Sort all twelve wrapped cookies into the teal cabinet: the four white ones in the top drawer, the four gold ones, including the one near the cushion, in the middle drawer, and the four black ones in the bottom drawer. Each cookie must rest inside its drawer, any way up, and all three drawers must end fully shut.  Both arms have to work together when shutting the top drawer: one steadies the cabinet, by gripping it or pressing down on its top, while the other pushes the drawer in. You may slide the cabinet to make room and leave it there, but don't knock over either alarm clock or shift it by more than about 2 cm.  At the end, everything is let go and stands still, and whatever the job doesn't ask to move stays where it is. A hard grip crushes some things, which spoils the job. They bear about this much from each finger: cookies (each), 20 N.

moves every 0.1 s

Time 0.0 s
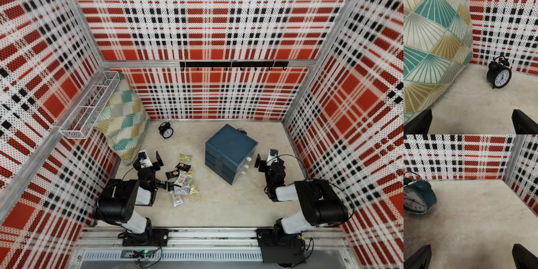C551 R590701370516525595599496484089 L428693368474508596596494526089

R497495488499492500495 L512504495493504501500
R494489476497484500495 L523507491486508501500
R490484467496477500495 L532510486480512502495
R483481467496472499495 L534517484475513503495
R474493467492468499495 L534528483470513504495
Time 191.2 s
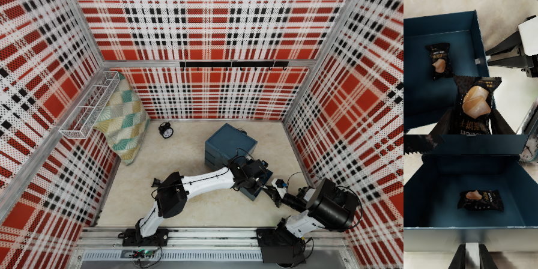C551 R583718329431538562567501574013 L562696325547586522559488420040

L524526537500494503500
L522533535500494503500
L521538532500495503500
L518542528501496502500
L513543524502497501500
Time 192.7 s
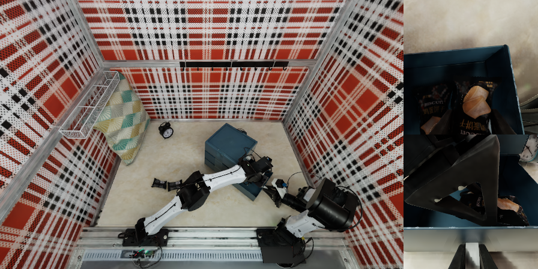C551 R583718329431538562567501574013 L578714341548584526564487424040

L503520514502498501517
L501517513502499501517
L500516511502499501511
L499518510
L499518509
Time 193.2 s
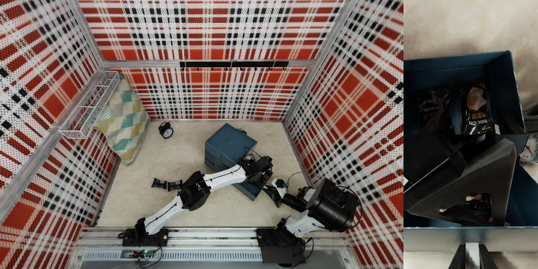C551 R583718329431538562567501574013 L579715342548584526564487424056

L499518509
L499517508
L499513507
L499506504
L499502501
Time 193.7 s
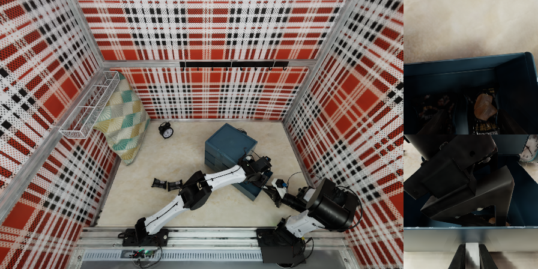C551 R583718329431538562567501574013 L579718345547584528564489424056

L499502500
L499502499
L499502499
L499502499
L499502499
L499502499
L499502499
L499502499
L499502499
L499502499
L499502499
L499502499
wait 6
L494483494499500502500
L490466490498500503500
L481453480496500504500
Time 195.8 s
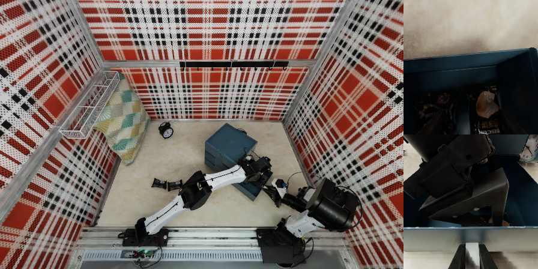C551 R583718329431538562567501574013 L577719344544585527565490424056

L474440472496501504500
L470438467498502501500
L469440465500503498500
L471449467502503496500
L475459469503504494500
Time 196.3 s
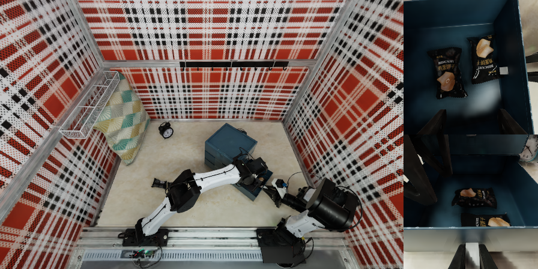C551 R583718329431538562567502574013 L561709332536591521564492423056

L478465471504505493500
L479466472504505493500
L480464475505505491500
L478464476505506491500
L476468476505506492500
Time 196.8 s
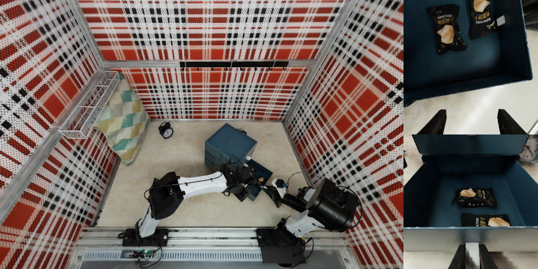C551 R582718329431538562567502574013 L546707321536591520560494420056

L474469482505507492500
L473471487505507491500
L471473491505507492500
L470475495505508492500
L469477501504507492500
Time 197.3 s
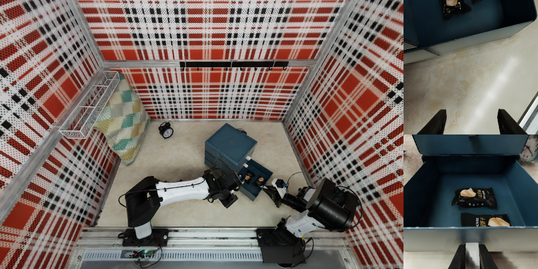C551 R582718329431538562567502574013 L530706315537591519554496416056

L467479504504507492500
L467480504504508492500
L468481502504508493500
L469481502504509493500
L468483503504509493500
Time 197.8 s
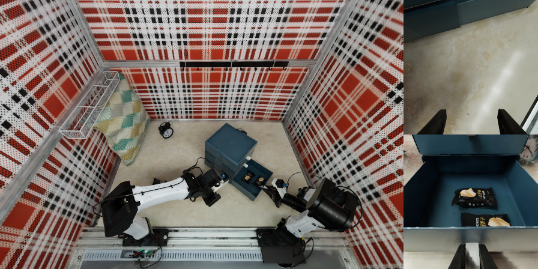C551 R582718329431538562567502574013 L512706317539590519550496413056

L466485504503509494500
L466486504503510494500
L467487504503510495505
L465489503503511495505
L464490503503511496500
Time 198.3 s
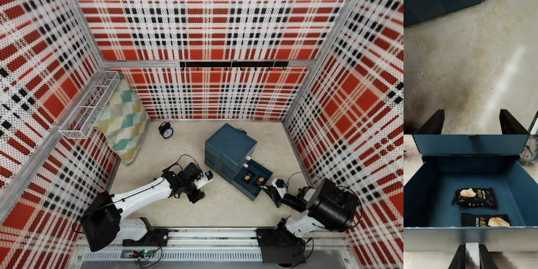C551 R582718329431538562567502574013 L495706321541589518546497411061

L464491504503512496500
L465491505503512496500
L466492505503513496500
L466493505503513497500
L467492505503514497500
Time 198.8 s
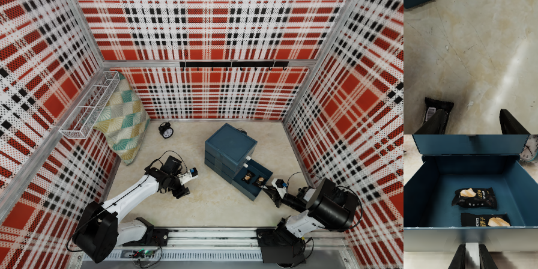C551 R582718329431538562567502574013 L477707327541590517541498409061

L468492506503514496500
L470493506503514496500
L475493506503514496500
L482491507503513496500
L488487508504512495500
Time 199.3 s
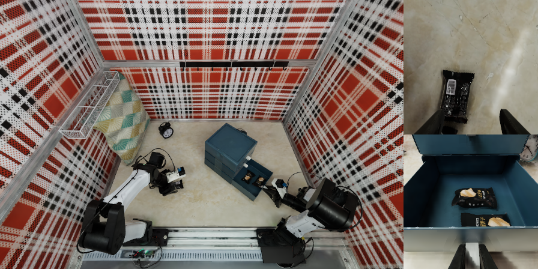C551 R582718329431538562567502574013 L463710330541590513535497406061

L493484509505510495500
L497484507505508495500
L499485506504507495500
L499485506504505495500
L499485507503504495500
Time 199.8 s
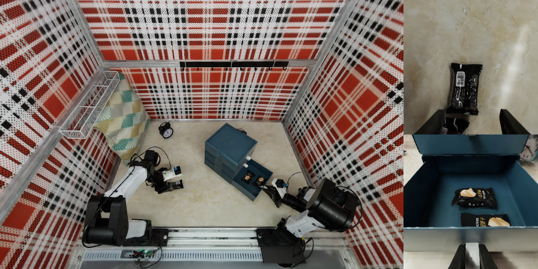C551 R582718329431538562567502574013 L458711332543590512529499404061

L499485507504504495500
L499485507503504495500
L499485507503504496500
L502485506503503496500
L504484505503503496500
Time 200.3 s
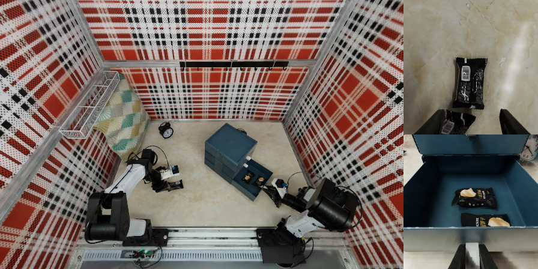C551 R582718329431538562567502574013 L455711334543590511527499404061

L505485504503502495500
L505485504503502495500
L506485504503501495500
L507485504503501495500
L506486504502501496500
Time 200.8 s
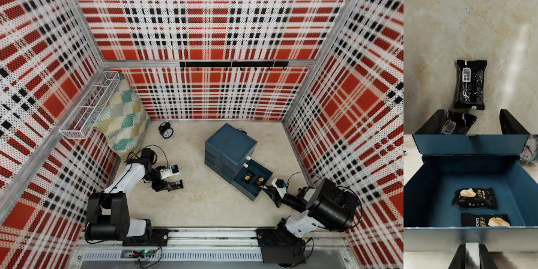C551 R582718329431538562567502574013 L456709334545589512526500403061

L504490502502501497500
L502494500
L501497499
hold
hold
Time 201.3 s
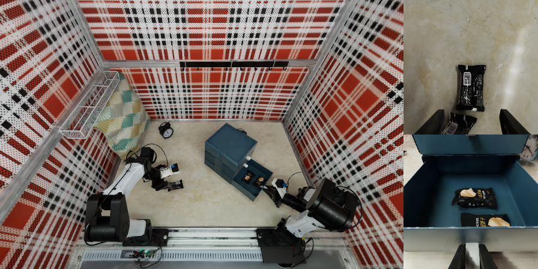C551 R582718329431538562567502574013 L457707334547587512525500403061

hold
hold
L506514503500502501500
L513527505500505501500
L518537506500506501500
L515544504499505501500
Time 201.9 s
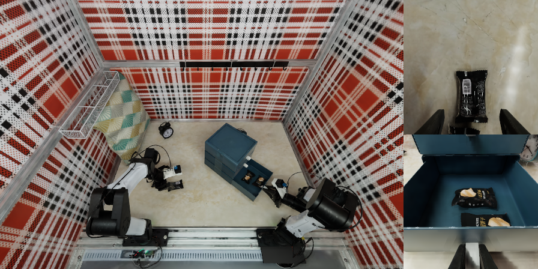C551 R582718329431538562567502574013 L460713335548587510520500402061

L508542504
L503534506
L502528505
L501519504
L500514502
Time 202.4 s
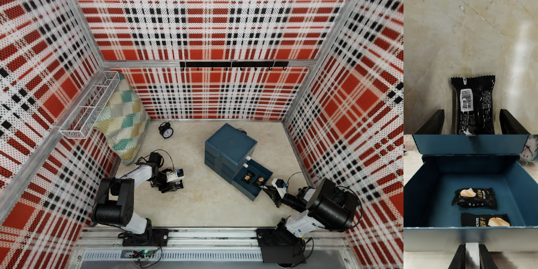C551 R582718329431538562567502574013 L462722337548587511518502402061

L500511500499499501495
L500511498498499501495
L500511496497499501495
L500510495497499501495
L500509495497499501495
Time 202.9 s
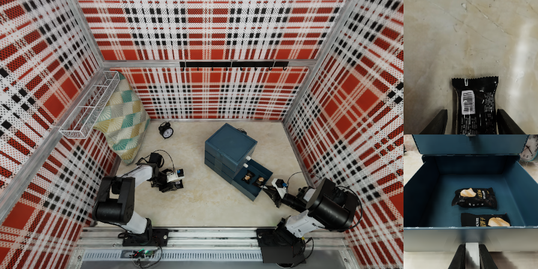C551 R582718329431538562567502574013 L462724337548587511519501402053

L500505497498499501495
L500503499500500501495
L499501500500500501495
L499501500500500501495
L499500500500500501495
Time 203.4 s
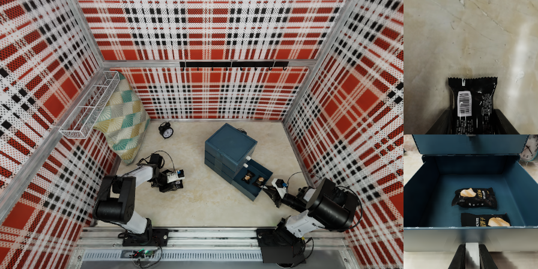C551 R582718329431538562567502574013 L462725336548587510519501402044

L499500500500500501495
L499500500500500500495
L500500500500500500495
L500500500500500500495
L500500500500500500495
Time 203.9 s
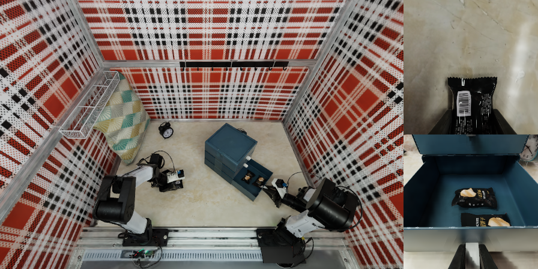C551 R582718329431538562567502574013 L462725336548587510519501402041

L500500500500500500508
L500481500
L500462499
L506442498
L512429497
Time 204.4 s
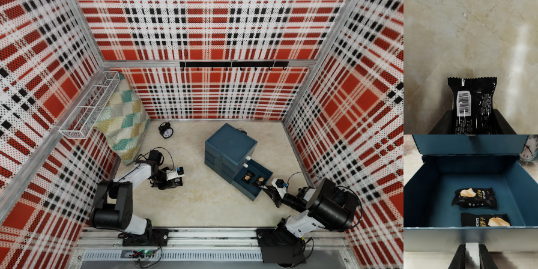C551 R582718329431538562567502574013 L462715337547587511519503402041

L512446493
L507469488496499500500
L501489488494498501500
L500494492496499501500
L500493498
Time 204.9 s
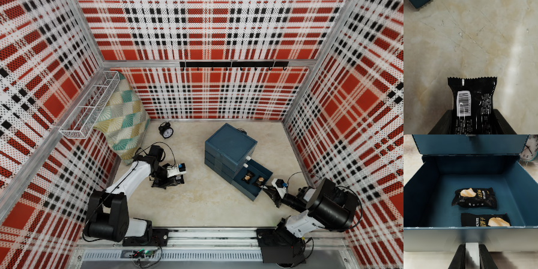C551 R582718329431538562567502574013 L465706334547588509519500402041

L501492501
L501492503
L501492503
L501492503
L501494502
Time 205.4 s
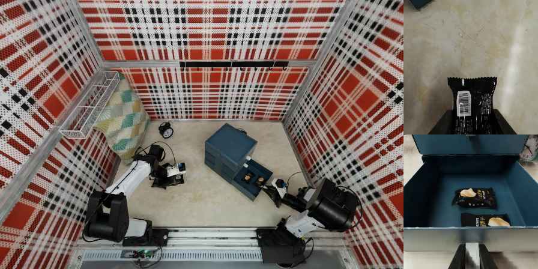C551 R582718329431538562567502574013 L465705335546588509519500402041

L501496501
L501497501
hold
hold
hold
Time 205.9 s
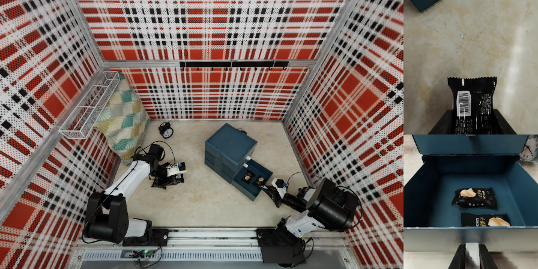C551 R582718329431538562567502574013 L465704335547588510519501402041

L515499496501497499500
L530498493502494499500
L540498491502491500500
L540502492502488500500
L537505497501485501500
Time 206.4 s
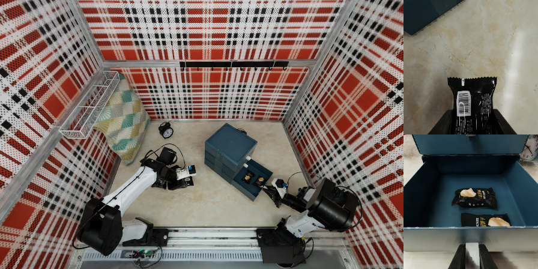C551 R582718329431538562567502574013 L477701330547587512519502402041

L536505499502483501500
L537503501503482501500
L538502501504482500500
L537502503504482500500
L538502504504482500500
